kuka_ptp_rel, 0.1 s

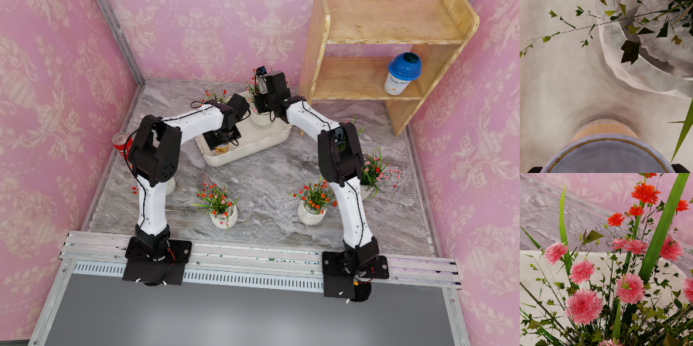R joints 31 134 112 -12 0 -1, 564 28 130, 71 41 -58, 51 -86 2, 19. L joints -28 115 87 -49 -22 -60, 404 164 64, 33 24 -91, 57 -82 -1, 73. Camera -193 -15 902, 49 2 -87, 7 -100 1

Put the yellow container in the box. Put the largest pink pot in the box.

R: PTP_REL {A1 0.04, A2 0.29, A3 -0.85, A4 1.28, A5 0.03, A6 0.02}
R: GRIP(0.0)
L: PTP_REL {A1 -0.12, A2 0.55, A3 0.80, A4 -1.38, A5 0.05, A6 -0.33}
L: GRIP(31.9)
